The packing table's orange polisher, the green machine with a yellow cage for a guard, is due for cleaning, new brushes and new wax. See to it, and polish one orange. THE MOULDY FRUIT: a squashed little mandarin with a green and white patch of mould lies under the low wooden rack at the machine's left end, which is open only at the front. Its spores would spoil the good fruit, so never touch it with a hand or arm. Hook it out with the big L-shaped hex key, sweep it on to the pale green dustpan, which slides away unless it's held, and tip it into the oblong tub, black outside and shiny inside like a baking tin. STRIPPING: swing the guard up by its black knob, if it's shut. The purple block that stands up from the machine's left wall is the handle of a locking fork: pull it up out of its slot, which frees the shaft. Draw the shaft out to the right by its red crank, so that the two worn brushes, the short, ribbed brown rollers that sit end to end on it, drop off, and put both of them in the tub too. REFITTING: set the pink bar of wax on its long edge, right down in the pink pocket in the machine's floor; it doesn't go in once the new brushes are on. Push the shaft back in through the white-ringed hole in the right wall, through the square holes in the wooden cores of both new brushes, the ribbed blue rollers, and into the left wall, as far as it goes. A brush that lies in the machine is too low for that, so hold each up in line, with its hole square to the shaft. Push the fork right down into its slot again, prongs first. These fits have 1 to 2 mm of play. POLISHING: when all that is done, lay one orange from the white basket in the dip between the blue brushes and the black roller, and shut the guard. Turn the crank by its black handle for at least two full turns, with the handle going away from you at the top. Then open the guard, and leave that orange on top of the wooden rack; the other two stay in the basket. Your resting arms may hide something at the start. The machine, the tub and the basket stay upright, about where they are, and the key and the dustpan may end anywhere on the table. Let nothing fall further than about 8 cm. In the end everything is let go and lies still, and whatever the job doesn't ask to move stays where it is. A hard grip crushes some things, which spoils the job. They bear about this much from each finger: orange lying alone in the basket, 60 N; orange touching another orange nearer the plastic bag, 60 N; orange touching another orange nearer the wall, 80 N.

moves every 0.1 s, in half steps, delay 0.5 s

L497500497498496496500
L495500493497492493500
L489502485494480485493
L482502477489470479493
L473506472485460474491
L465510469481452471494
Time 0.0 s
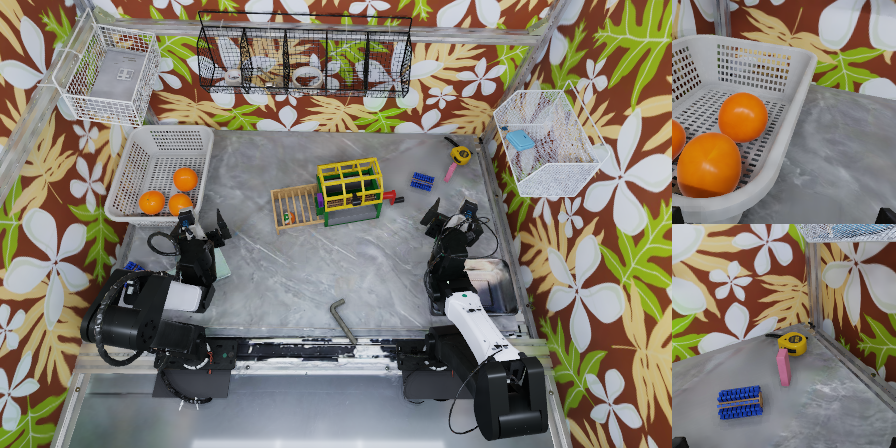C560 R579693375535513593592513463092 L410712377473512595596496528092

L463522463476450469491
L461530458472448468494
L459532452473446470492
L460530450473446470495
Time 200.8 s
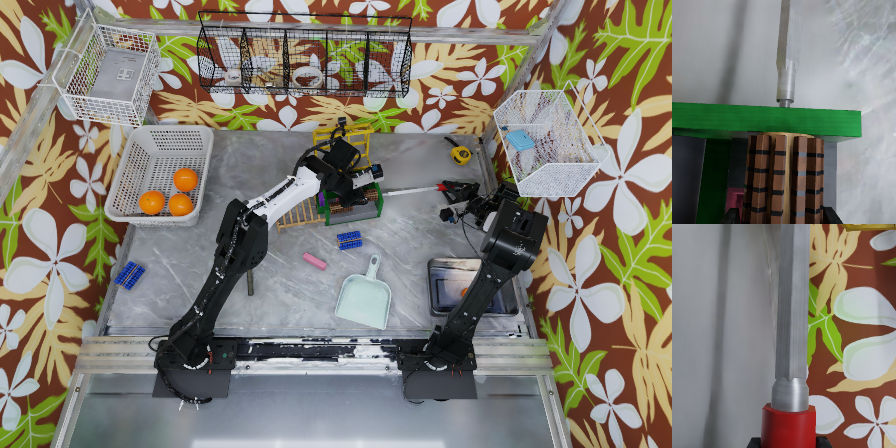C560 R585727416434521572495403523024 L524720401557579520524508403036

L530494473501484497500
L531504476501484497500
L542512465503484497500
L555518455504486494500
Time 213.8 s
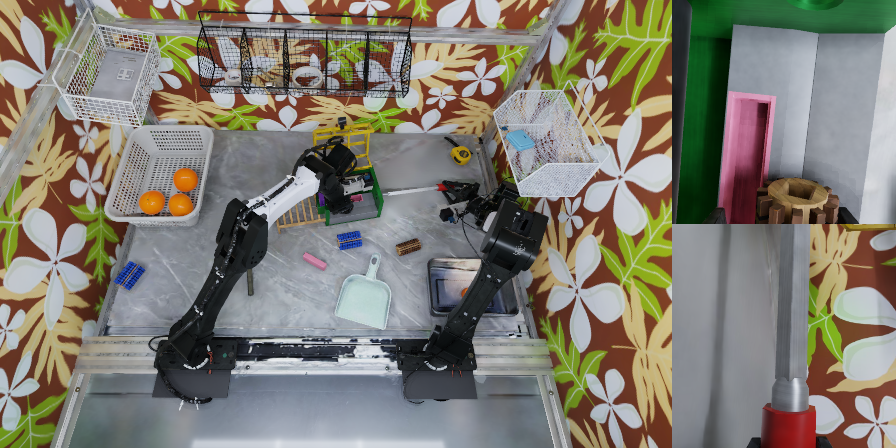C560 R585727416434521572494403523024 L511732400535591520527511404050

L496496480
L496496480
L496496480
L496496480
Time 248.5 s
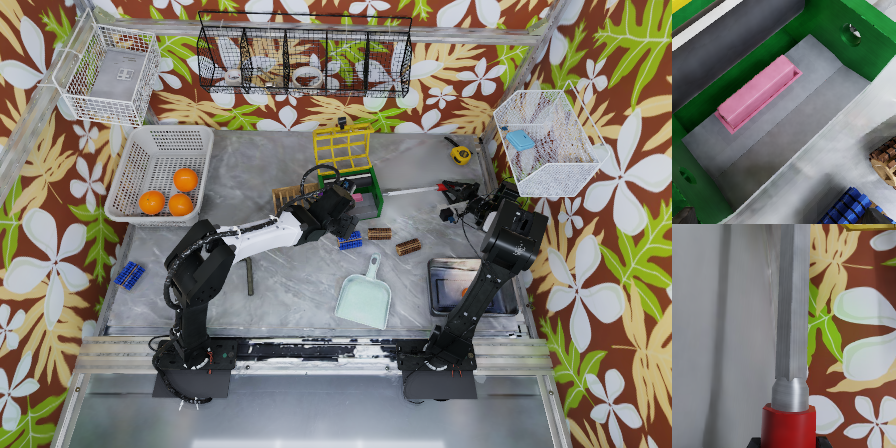C560 R585727416434521572494403523024 L506720383536574558581507441079

L510464466505558491500
L513458473507548491500
L513456479507542491500
L512458482507538491500
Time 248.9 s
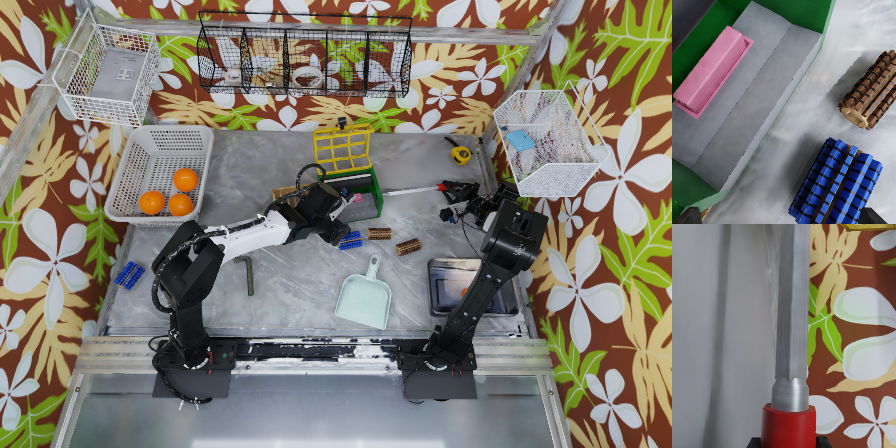C560 R585727416434521572494403523024 L505722377548578541562504421074

L512460486507534491500
L512460493509526490500
L513462495508524492500
L512466497508526492500
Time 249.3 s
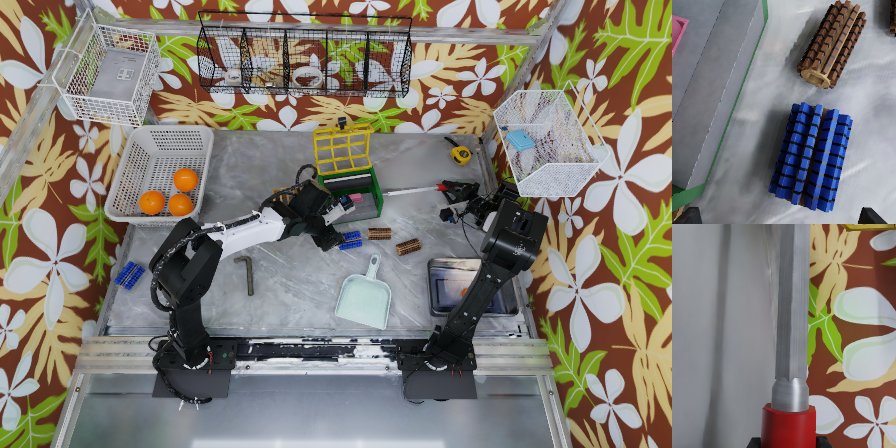C560 R585727416434521572494403523024 L504725372555579526543500410074

L513466499508522492500
L513466505507518491500
L516462506509516490500
L519458509509512490500
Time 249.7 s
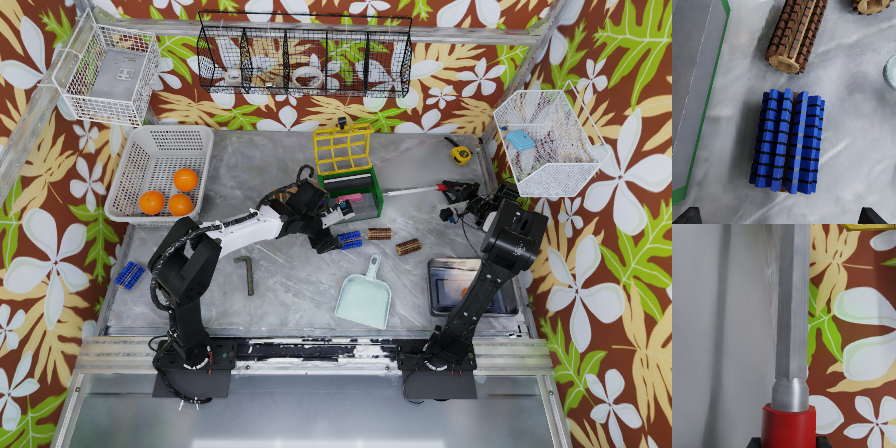C560 R585727416434521572494403523024 L503725370558580518531499405074

L518456512509510490500
L519454514509506490500
L519454514509506490500
L517456515509504490500
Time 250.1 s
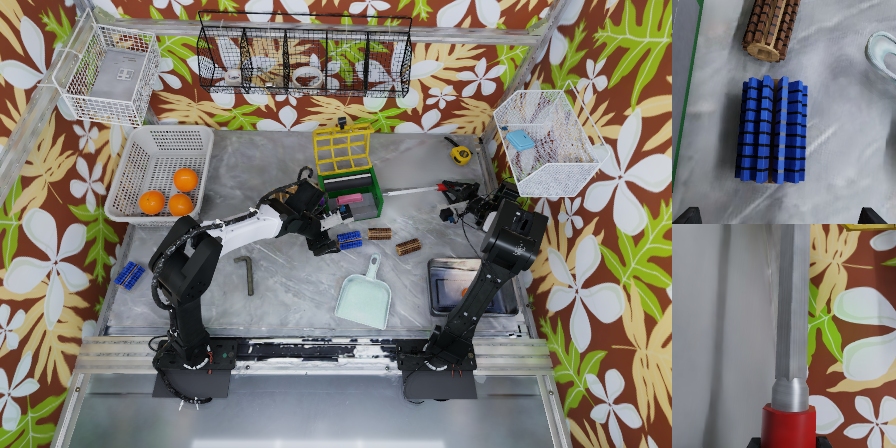C560 R585727416434521572494403523024 L502727368558580512524498403074

L519456514510504487500
L517456515510504487500
L518456516510504487500
L518456516511504489500
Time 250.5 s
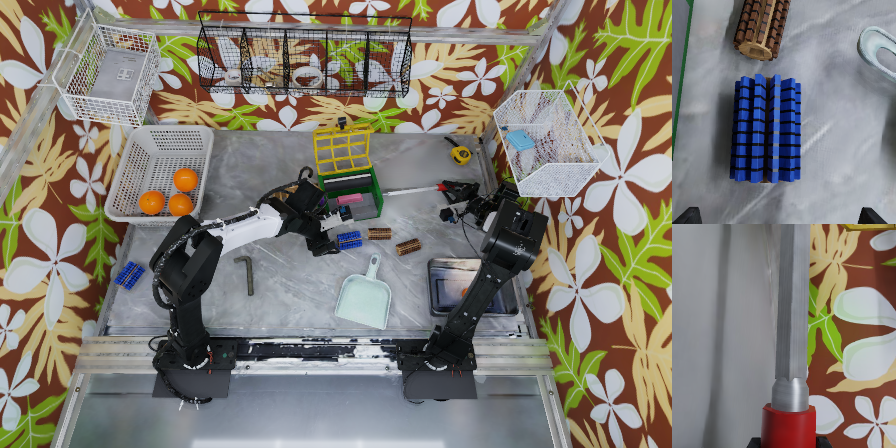C560 R585727416434521572494403523024 L502727367558581511522497402074

L518456516511504489500
L518456516511504489500
L518456516511504489500
L518456516511504489500
L518456516511504489500
